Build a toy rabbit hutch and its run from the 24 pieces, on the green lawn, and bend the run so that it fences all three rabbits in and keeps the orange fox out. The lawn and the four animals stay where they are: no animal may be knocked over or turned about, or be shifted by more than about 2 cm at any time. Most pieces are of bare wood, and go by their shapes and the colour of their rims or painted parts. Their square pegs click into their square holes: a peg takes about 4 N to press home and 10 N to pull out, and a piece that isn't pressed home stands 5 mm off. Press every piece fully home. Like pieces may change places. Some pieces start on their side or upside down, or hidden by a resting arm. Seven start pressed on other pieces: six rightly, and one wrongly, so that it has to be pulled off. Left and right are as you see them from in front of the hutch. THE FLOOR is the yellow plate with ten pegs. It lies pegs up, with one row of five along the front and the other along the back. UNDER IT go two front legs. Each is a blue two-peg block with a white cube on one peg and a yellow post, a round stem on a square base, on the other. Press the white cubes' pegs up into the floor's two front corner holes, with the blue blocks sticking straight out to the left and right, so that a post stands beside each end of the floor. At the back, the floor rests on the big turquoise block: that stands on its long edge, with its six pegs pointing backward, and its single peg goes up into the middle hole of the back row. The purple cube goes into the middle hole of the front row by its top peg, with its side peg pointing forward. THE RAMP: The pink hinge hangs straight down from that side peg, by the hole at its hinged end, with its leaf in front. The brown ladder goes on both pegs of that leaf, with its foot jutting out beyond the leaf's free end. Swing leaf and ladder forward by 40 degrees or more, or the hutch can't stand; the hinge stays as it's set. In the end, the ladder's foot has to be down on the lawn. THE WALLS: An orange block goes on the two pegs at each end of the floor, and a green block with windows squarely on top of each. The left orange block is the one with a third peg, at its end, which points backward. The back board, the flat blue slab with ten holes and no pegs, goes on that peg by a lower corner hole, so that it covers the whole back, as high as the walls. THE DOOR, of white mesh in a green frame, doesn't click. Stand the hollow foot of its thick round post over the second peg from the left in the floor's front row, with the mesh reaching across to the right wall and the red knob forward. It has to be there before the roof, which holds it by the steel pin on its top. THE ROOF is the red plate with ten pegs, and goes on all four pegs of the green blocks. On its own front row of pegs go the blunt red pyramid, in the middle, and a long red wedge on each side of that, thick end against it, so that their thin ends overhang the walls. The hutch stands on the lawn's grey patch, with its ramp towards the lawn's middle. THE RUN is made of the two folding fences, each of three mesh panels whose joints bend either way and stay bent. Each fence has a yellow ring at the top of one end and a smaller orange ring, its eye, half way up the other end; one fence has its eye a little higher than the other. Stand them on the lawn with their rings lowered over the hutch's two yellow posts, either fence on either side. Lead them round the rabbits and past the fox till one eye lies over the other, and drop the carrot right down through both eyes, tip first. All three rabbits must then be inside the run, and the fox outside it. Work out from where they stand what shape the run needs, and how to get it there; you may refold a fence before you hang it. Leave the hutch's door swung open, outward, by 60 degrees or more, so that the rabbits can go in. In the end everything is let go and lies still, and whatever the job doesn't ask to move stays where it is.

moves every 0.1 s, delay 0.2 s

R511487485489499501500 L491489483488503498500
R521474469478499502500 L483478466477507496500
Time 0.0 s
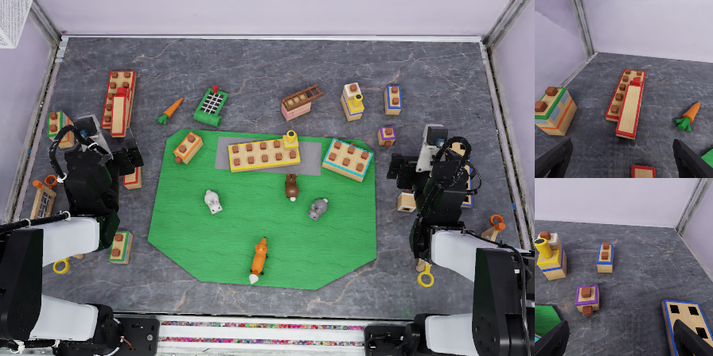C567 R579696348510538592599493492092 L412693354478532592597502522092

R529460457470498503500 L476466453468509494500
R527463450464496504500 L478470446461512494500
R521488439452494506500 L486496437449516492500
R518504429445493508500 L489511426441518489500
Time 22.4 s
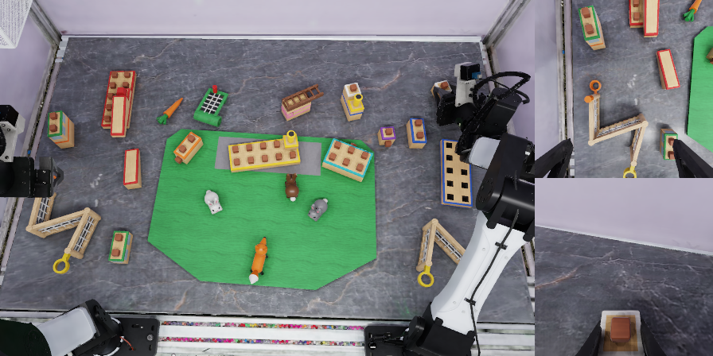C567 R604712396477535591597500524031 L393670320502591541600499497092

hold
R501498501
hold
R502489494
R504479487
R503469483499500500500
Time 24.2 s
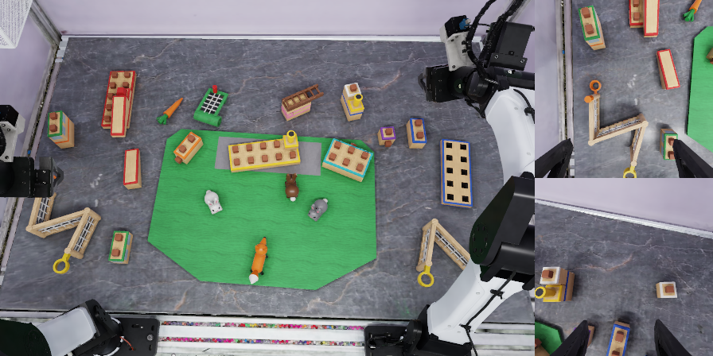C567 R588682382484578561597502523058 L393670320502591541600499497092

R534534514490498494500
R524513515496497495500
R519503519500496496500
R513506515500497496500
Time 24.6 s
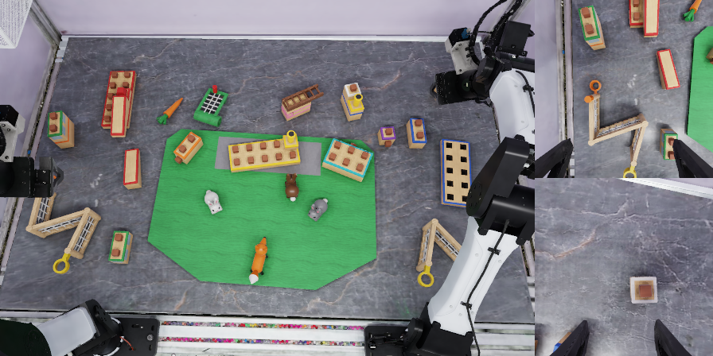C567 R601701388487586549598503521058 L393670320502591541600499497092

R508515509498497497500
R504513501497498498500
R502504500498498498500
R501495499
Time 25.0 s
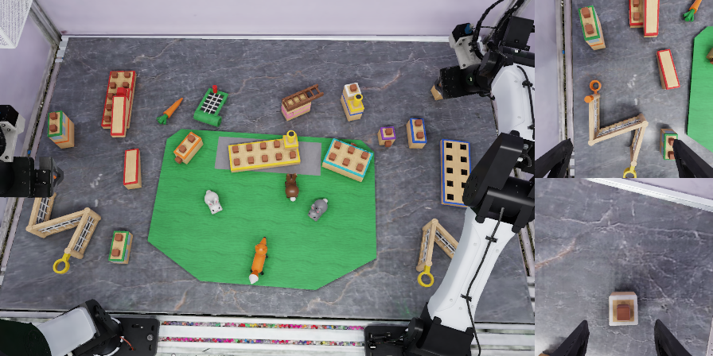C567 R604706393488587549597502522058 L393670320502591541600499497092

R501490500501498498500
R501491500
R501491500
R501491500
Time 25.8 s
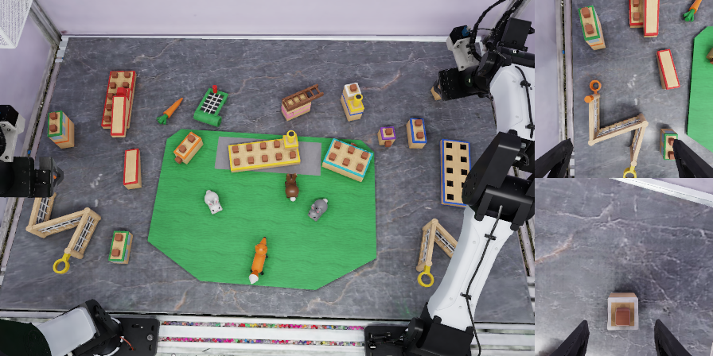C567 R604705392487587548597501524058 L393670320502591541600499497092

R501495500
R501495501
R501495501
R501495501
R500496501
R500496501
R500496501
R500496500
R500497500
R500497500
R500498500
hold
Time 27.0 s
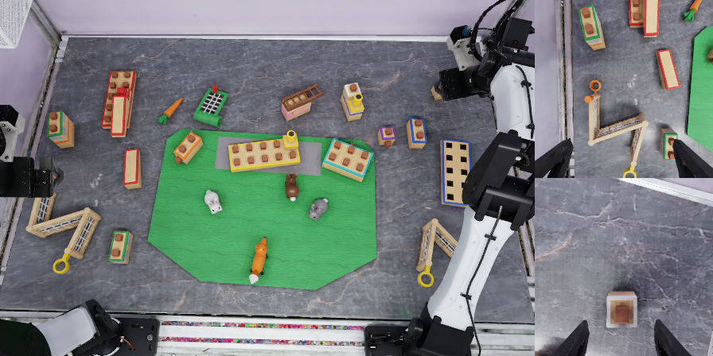C567 R605705392488587548597500524058 L393670320502591541600499497092

hold
hold
hold
hold
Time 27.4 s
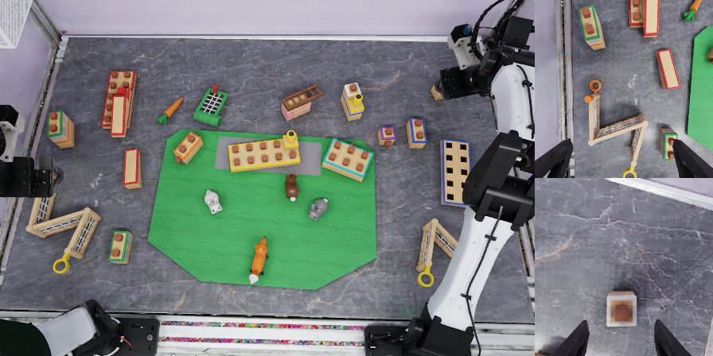C567 R605704392488587548597500524058 L393670320502591541600499497092

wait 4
R499507502
R499512504
R499521506
R498531507
R497535506
R496538505497500501500
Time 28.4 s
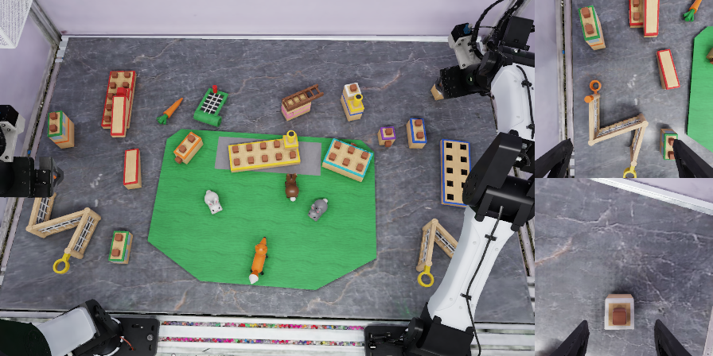C567 R605704394489586551597498524058 L393670320502591541600499497092

R496536502496500501500
R496535500495500501500
R496532498495500501500
R496530499495500501500
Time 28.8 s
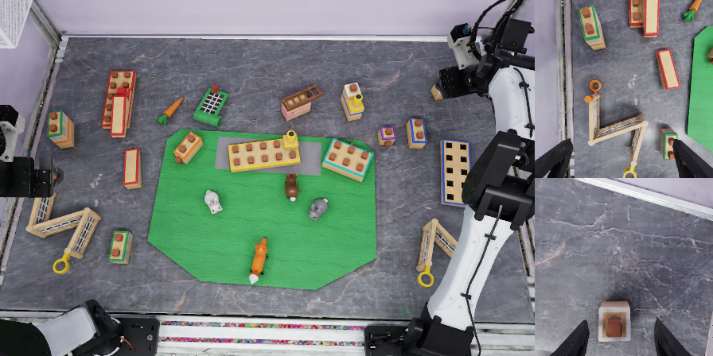C567 R606706395489585552597497524058 L393670320502591541600499497092

R496530498495500502500
R497529498495500502500
R497526497495500502500
R498516498496500501500
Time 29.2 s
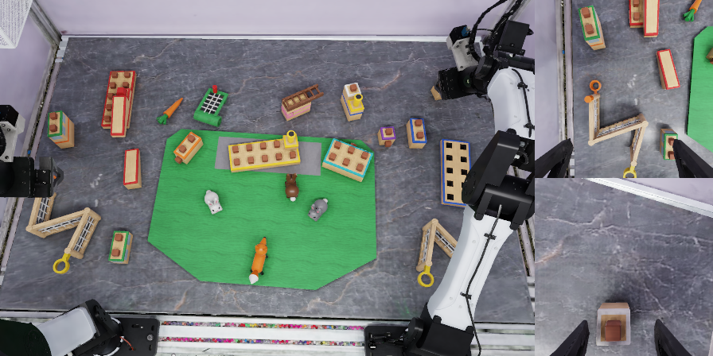C567 R606710395489585551597498524058 L393670320502591541600499497092

R498503500
R499495501
R499493502
R499494502
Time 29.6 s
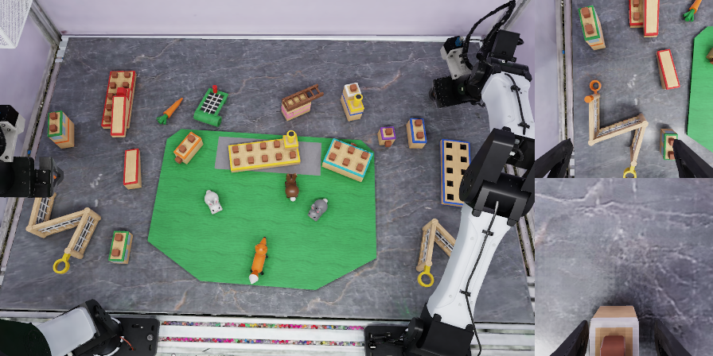C567 R606715394488587547597500524058 L393670320502591541600499497092

R499495501
R498498500
hold
hold
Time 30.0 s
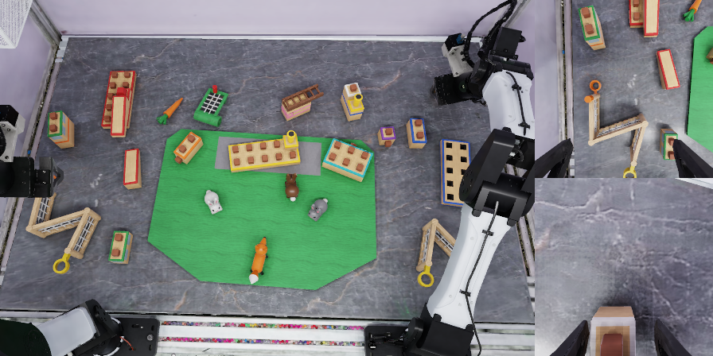C567 R606714395488587548597500524058 L393670320502591541600499497092

R500500499500500500460
R501500499500500500460
R501500499500500500460
R501500499500500500469
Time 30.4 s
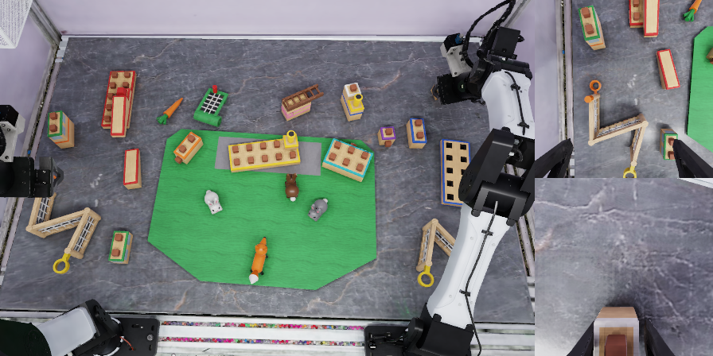C567 R605714395488587548597500524031 L393670320502591541600499497092

R501500499500500500469
R501500500500500500469
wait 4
R500489499
R500478499
R495467491501503500490
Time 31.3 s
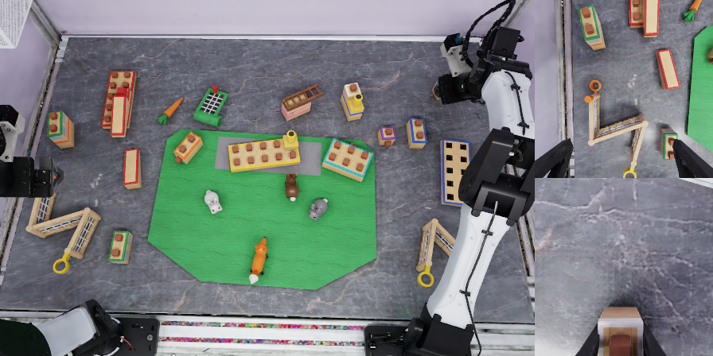C567 R605714394488587547597500524031 L393670320502591541600499497092

R491458484501505500490
R485452469503511500490
R480442464506515498490
R473445456507516498490
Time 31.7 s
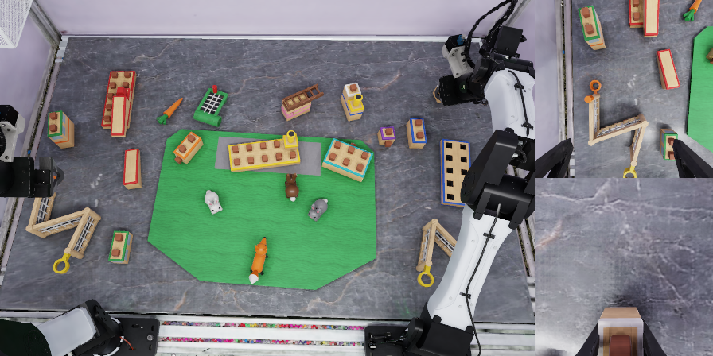C567 R604710389488589544598502521031 L393670320502591541600499497092

R472449456509517498490
R474462459508514499490
R477474462507512499490
R485488475507510499490
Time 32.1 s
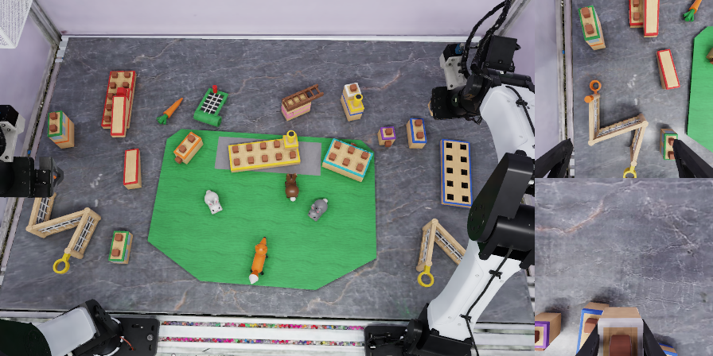C567 R591696369496589545600501507031 L393670320502591541600499497092

R489499482507508498490
R496506493506506499490
R500509499505505499490
R502501506505503499490
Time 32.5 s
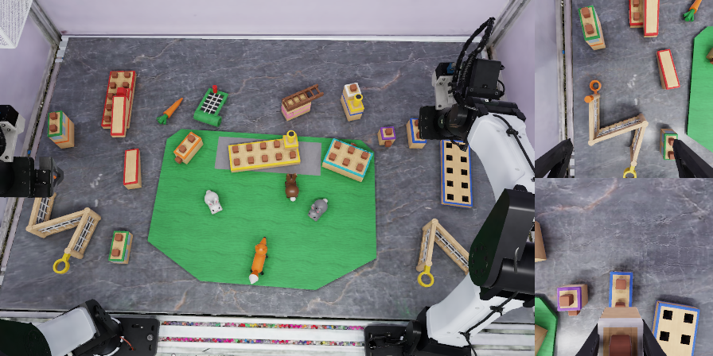C567 R585698359499589546600501500031 L393670320502591541600499497092

R502494508506502499490
R501492508505501499490
R501493507505501499490
R501494506504501499490
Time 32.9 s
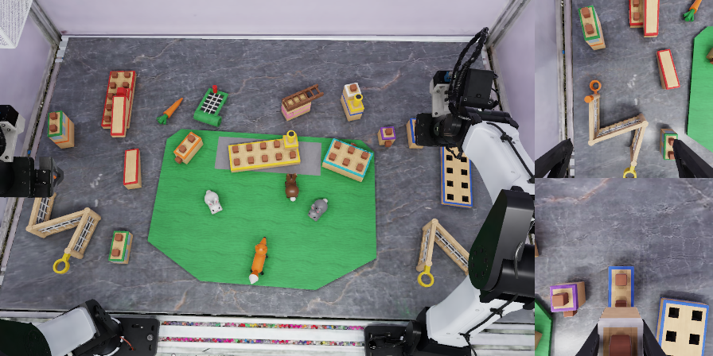C567 R585700359500588547600501498031 L393670320502591541600499497092

R501494505504501499490
R500495504503501499490
R500496502
R500496501
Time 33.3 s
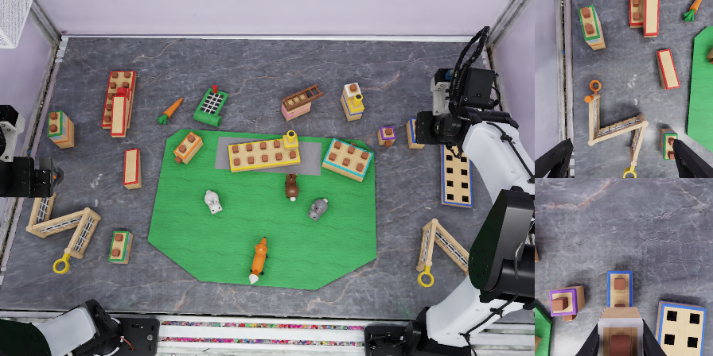C567 R586699360501587548600501497031 L393670320502591541600499497092

R500496500
R500497500
R500498500
hold
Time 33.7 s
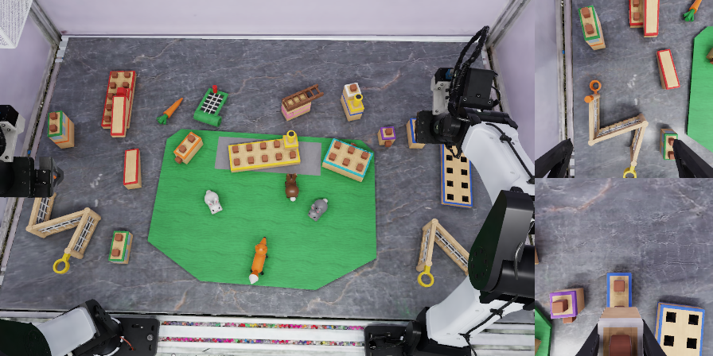C567 R586699361501587549600500497031 L393670320502591541600499497092

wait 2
R499504501
R498508503501499500490
R498513502
R498517501499499500490
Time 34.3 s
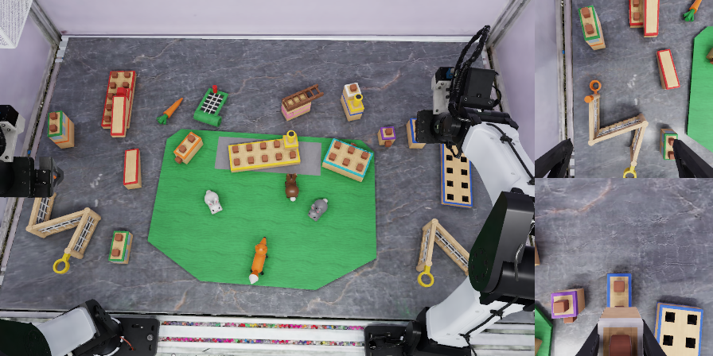C567 R586698361501586550600500497031 L393670320502591541600499497092

R499513501
R499510503
R500510502
R500510501
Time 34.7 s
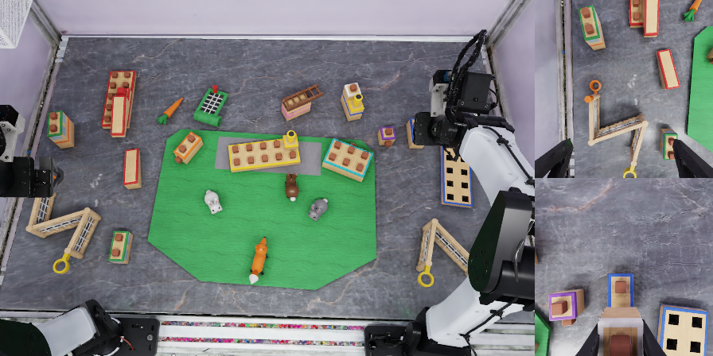C567 R585700361501586551600500498031 L393670320502591541600499497092

R500511501
R499511500
R500510500
R500508500
R500504500
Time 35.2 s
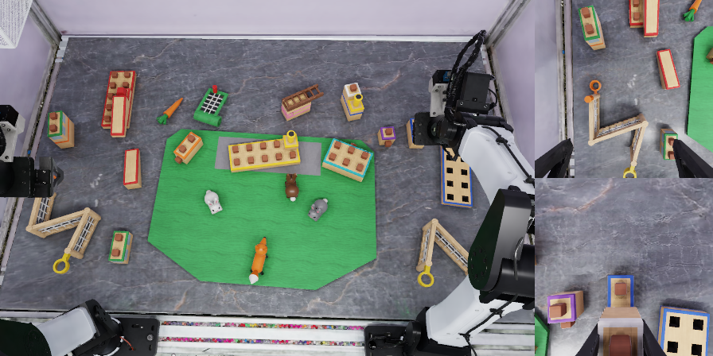C567 R585702361501586550600500498031 L393670320502591541600499497092

hold
hold
hold
R500502501
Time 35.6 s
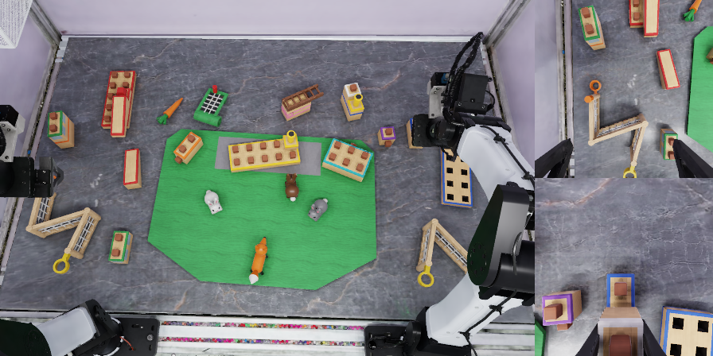C567 R585703361501587550600500498031 L393670320502591541600499497092

R500505501
R500508500
R500511498
R499517491496500500490
R499524485492500500490
R498531478488500501490
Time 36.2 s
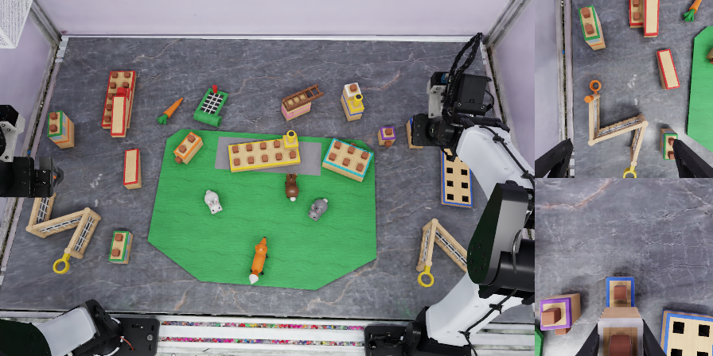C567 R586703362501586551600500498031 L393670320502591541600499497092

R498539472485500501490
R498539472485500501490
R498538473485500501490
R498531480489500501490
R498524486493500501490
R499518491496500501490
R499512497498500501490
R499512496
R499512495
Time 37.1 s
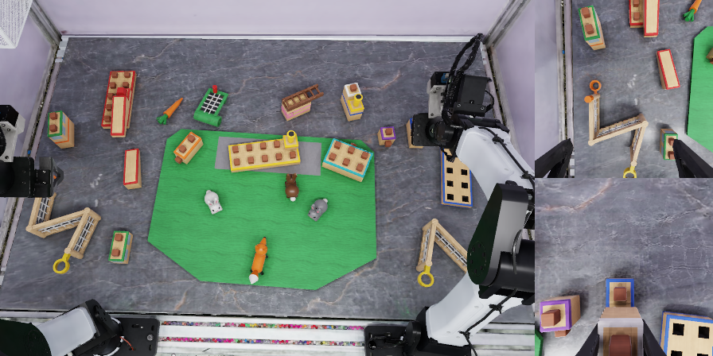C567 R586703362502585552600500498031 L393670320502591541600499497092

R499512495
R499512495
R499512495497500500490
R499512495497500500490
R499512495497500500490
R499512494497500500490
R499512494497500500490
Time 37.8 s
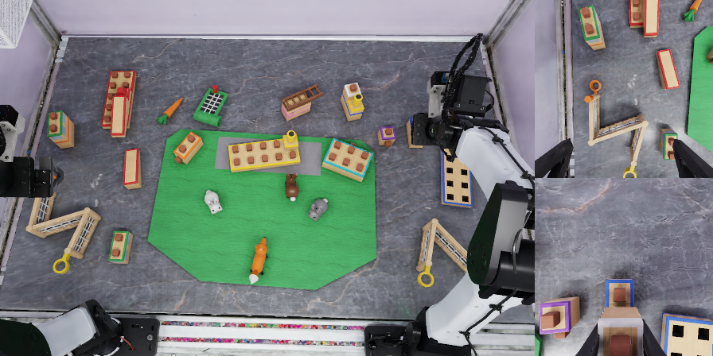C567 R586703363502585553600500498031 L393670320502591541600499497092

R499512493496500501490
R499512493496500501490
R499512493496500501490
R499512493495500500490
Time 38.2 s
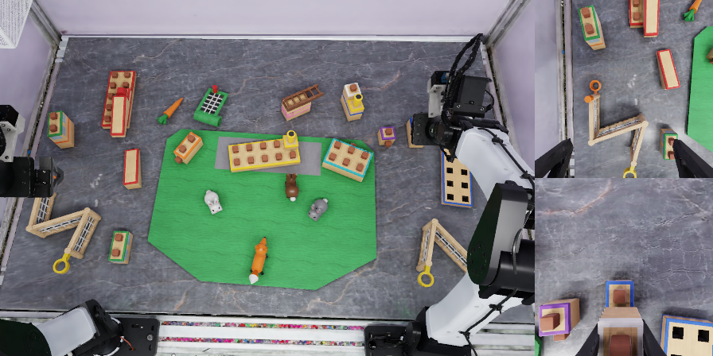C567 R586703363502585553600499498031 L393670320502591541600499497092

R499508494496500500490
R499504495497500500490
R499500496
R499495497499500500490
R499492498
R500489499
R499489496497500501490
R498489494495500501490
R499489495496500501490
R499488497
R500488499
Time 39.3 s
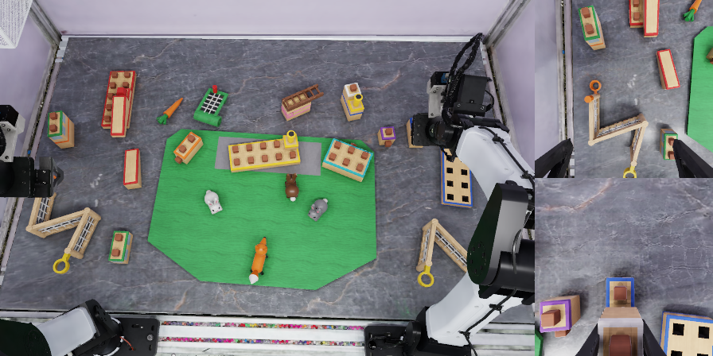C567 R585703362501586550600500498031 L393670320502591541600499497092

R500486502
R500485504
R500485504
R500486505
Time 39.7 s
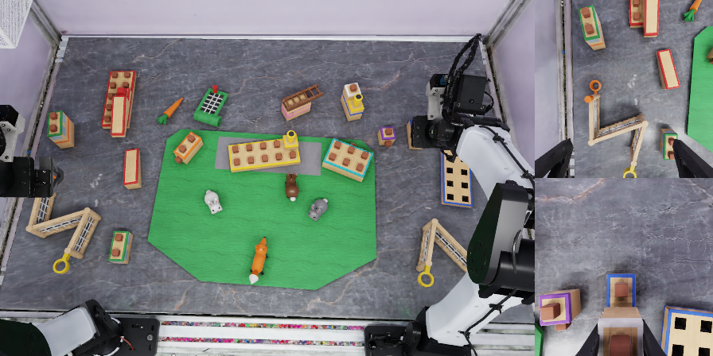C567 R585704360501588548600500498031 L393670320502591541600499497092

R500489503
R500492502
R500493501
R500493502
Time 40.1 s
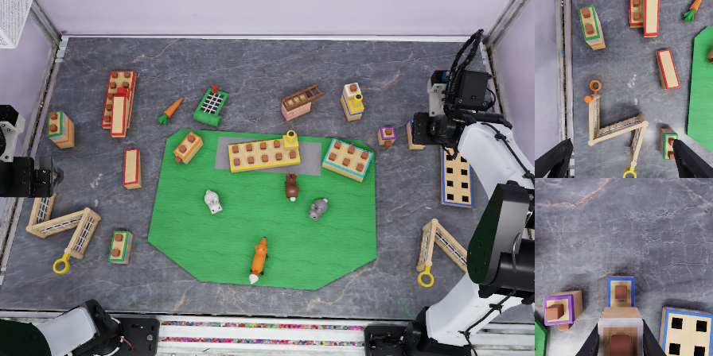C567 R585702361501588548600500498031 L393670320502591541600499497092

R500493502
R500493502
R500494501
R500496501
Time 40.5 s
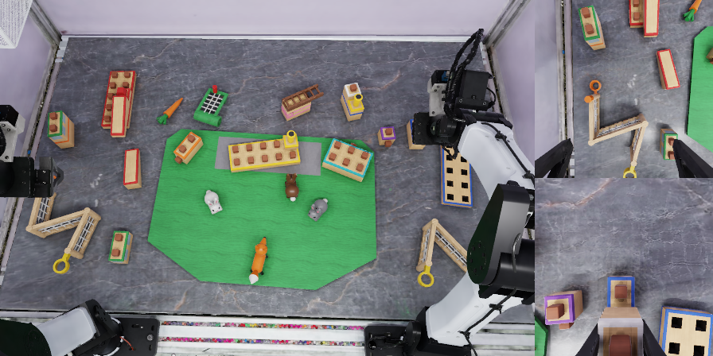C567 R585702361501587548600500498031 L393670320502591541600499497092

hold
hold
hold
hold
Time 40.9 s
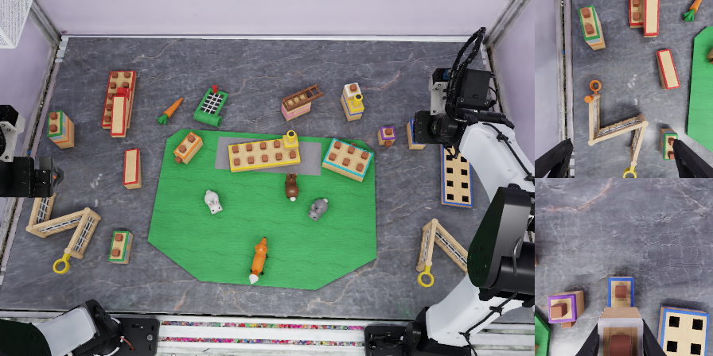C567 R585700362501587550600500498031 L393670320502591541600499497092

R500504500
R500507500
R500509500
R500512500
R499513498
R499514497
R499515495
R499515495497500500490
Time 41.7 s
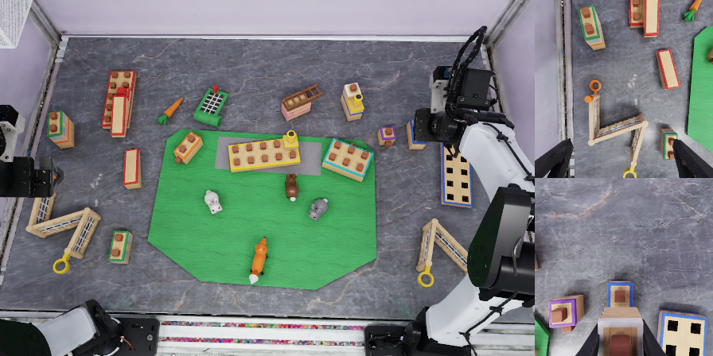C567 R586700363501586552600500498031 L393670320502591541600499497092

R499515494497500500490
R499515494497500500490
R499513495497500500490
R499509497
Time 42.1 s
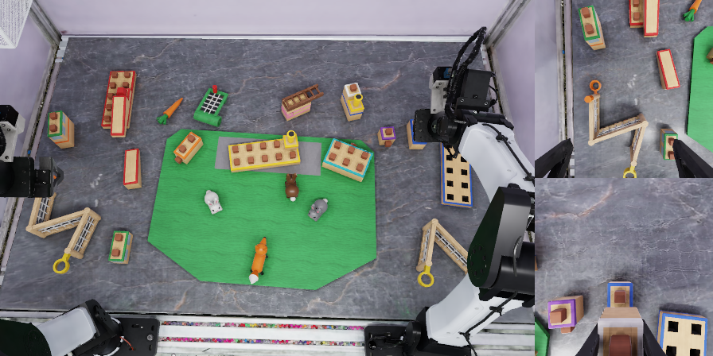C567 R586701362501586551600500498031 L393670320502591541600499497092

R500507499
R500506499
R500506499
R501503499
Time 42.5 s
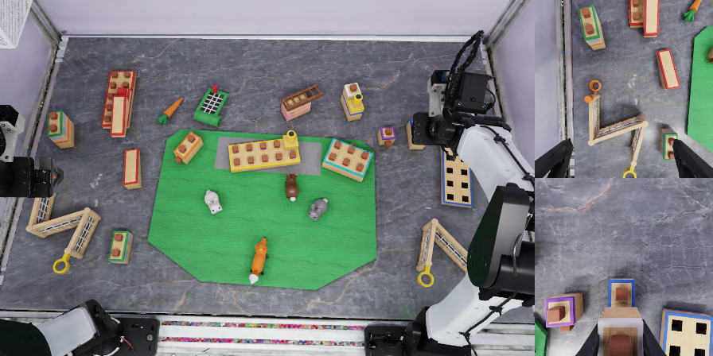C567 R585702362501586551600500498031 L393670320502591541600499497092

hold
hold
hold
R501498499
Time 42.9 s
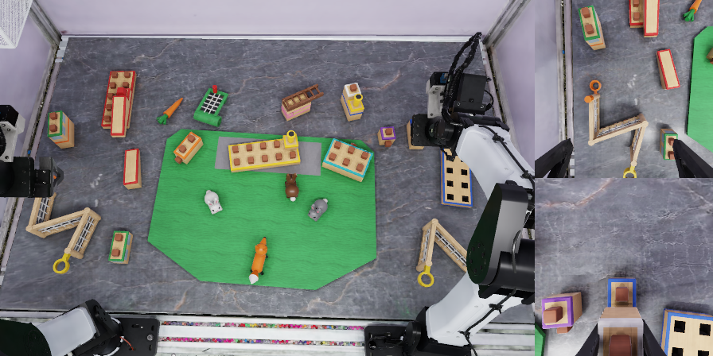C567 R585703361501587550600500498031 L393670320502591541600499497092

R501496499
R501497499
R500498499
R500498499
R500498499
R500498499
R500498499
R500498499
R500498499
hold
R500498499
R500498499
hold
R500498500
R500498500
R500498500
R500501500
R501503500
R501507499
R501511497499500500490
R501517492496500500490
R500524486492501501490
R500531481489501501490
R500538476486501501490
R499538476486501501490
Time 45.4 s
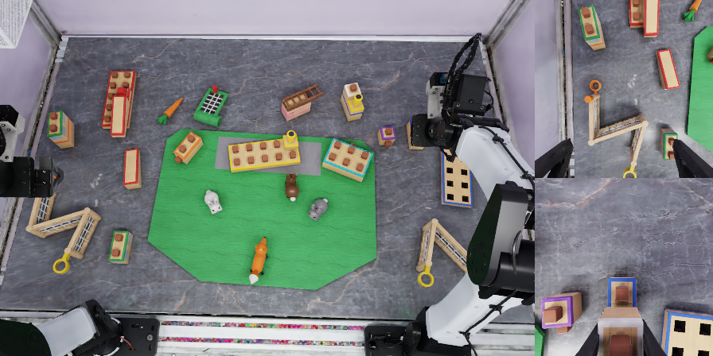C567 R585703361501586550600500498031 L393670320502591541600499497092

R499537476486500501490
R500530483490500501490
R500523490494500501490
R500517495497500501490
R501511500500500500490
R501511500
R501511500
R501511500
R501511500
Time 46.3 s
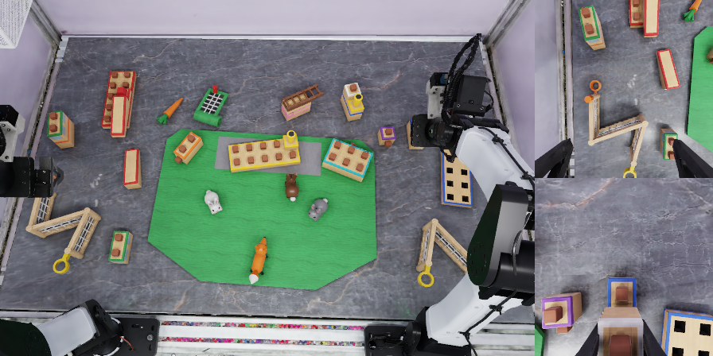C567 R585703362501586551600500498031 L393670320502591541600499497092

R501512500
R501511500
R501511499
R501511499
R501511499
R501511499
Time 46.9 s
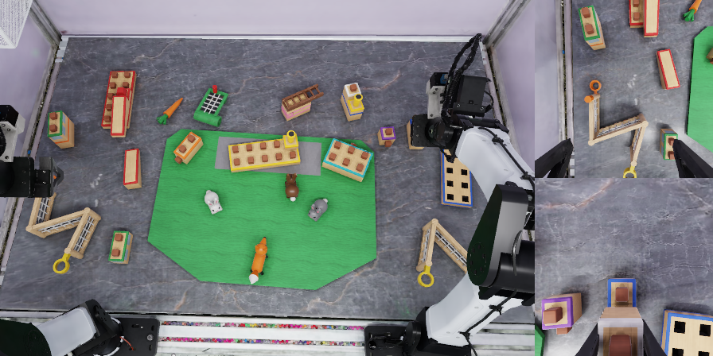C567 R585703362501586551600500498031 L393670320502591541600499497092

R501512499
R501511498
R501511498
R501507498
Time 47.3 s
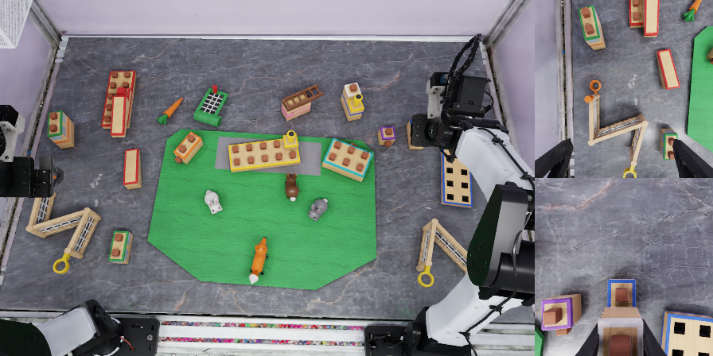C567 R585703362501586552600500498031 L393670320502591541600499497092

R500503499
R500499499
R500495499499500500490
R500492499
R499488500
R500489500
R500489500497500501490
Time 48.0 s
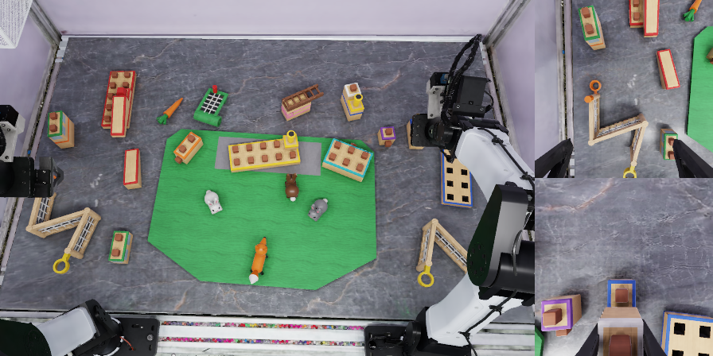C567 R585703362501586552600500498031 L393670320502591541600499497092

R500488502
R500488503
R501490505
R501491505
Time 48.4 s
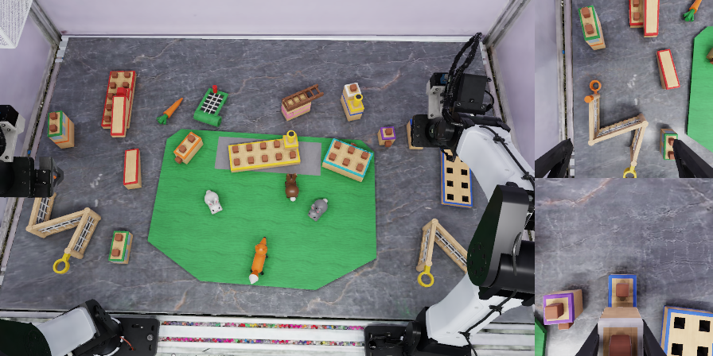C567 R585703361501587549600500498031 L393670320502591541600499497092

R501491506
R500494505
R500497502
hold
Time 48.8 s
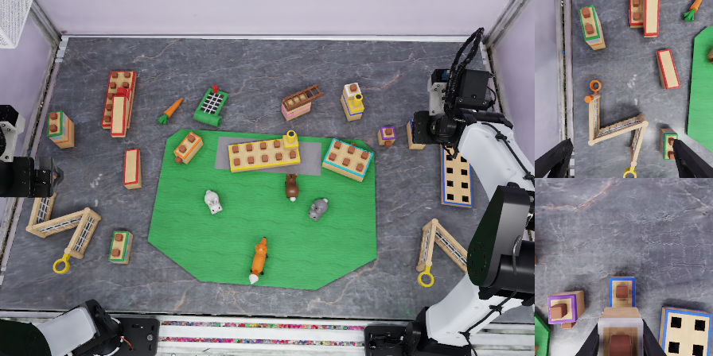C567 R585701362501587549600500498031 L393670320502591541600499497092

hold
hold
hold
R500503501
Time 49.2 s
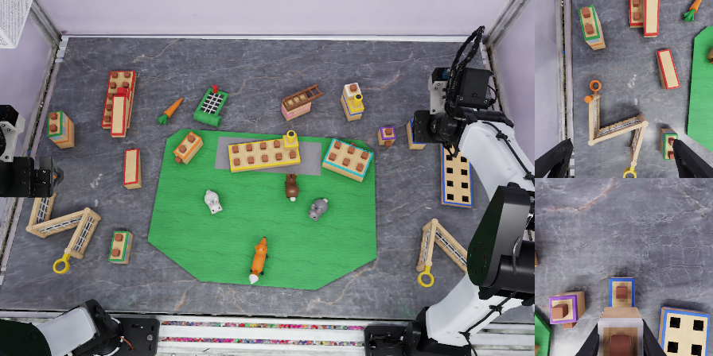C567 R585700362501587549600500498031 L393670320502591541600499497092

R501506502
R500509502
R500510502
R500506502
R500505501
R499505500
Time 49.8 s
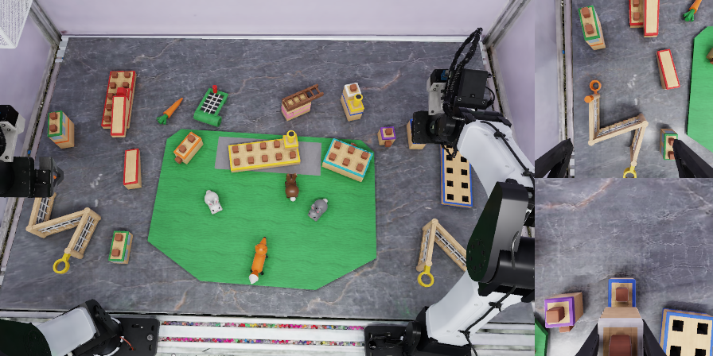C567 R585702362501587549600500498031 L393670320502591541600499497092

R499505499
R499505498
R499505498
R499505498
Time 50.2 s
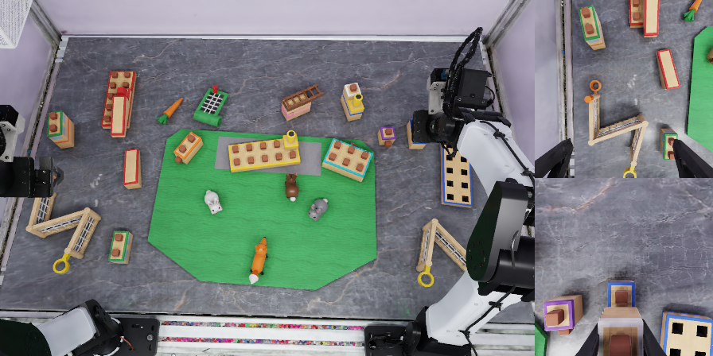C567 R585702363501587549600500498031 L393670320502591541600499497092

R499503498
hold
hold
hold
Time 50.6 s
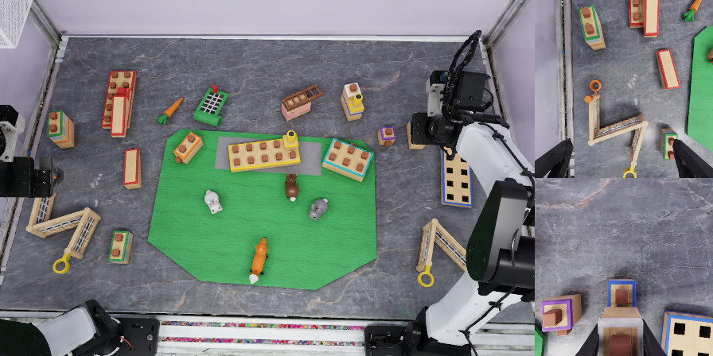C567 R585703362501587549600500498031 L393670320502591541600499497092

R500498499
R501496499500501500490
R500497499
R500498499
R500498499
R501498499
R501498499
R501498499
R501498499
R501498499
R501498499
R500498499
R500498499
R501498499
R501498499
R501498499
R500498499
R501497498
R501496498
R501497498
R500498499
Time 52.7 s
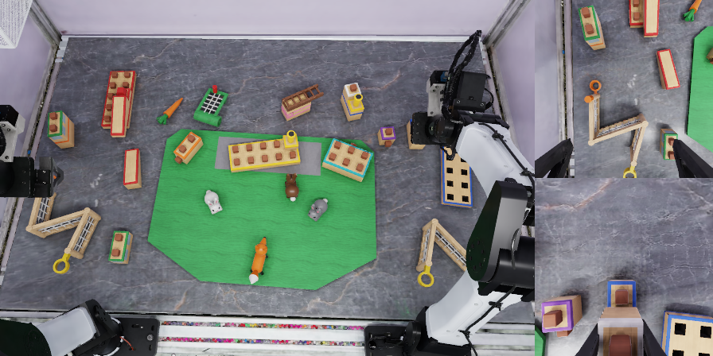C567 R585703362501587549600501497031 L393670320502591541600499497092

hold
hold
R500498501
R500498501
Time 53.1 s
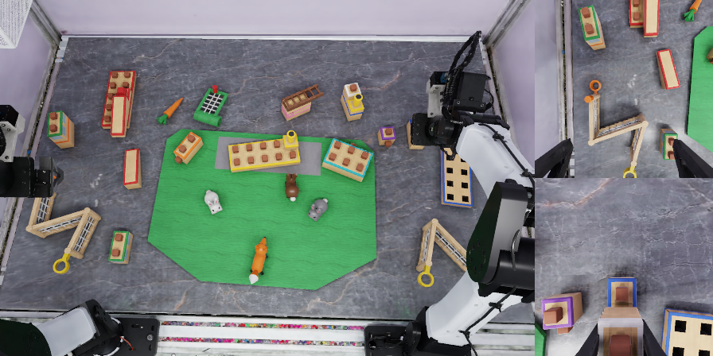C567 R585703362501587549600501497031 L393670320502591541600499497092

R500498501
R500498502
R500498502
R500498501
R500498501
R500498501
R500499501
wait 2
R501500502
R502500503
R501500503
R500500503
R500500503
R501500503
R501500503
R500500503
R500500503
R501500503
R500500502
hold
R500502500
